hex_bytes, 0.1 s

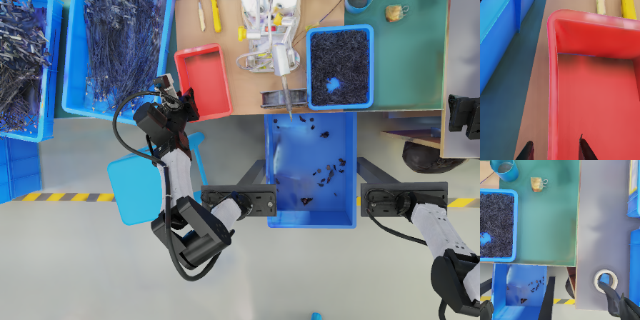R 330 709 27, -3 88 47, 100 -1 7, 92. L -311 980 56, 2 73 68, 97 -18 17, 31. Camera 1032, -15 98 -13, 99 16 0

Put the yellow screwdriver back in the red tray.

80080080080080080000088182477C800800800A79
